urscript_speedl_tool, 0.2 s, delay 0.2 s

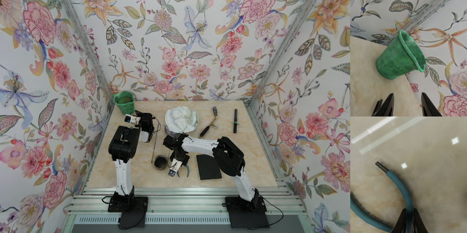R 23 887 348, -3 100 -9, -89 1 45, 9. L -270 760 652, -62 11 77, 43 -78 45, 34. Camera 901, 0 77 64, 100 0 0

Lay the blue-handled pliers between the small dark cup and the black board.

speedl(in_tool([0.001, -0.002, 0.001, 0.00, 0.00, 0.00]), a=5) # right
rq_move(255) # right
speedl(in_tool([0.000, 0.000, 0.000, 0.00, 0.00, 0.00]), a=5) # left
rq_move(161) # left
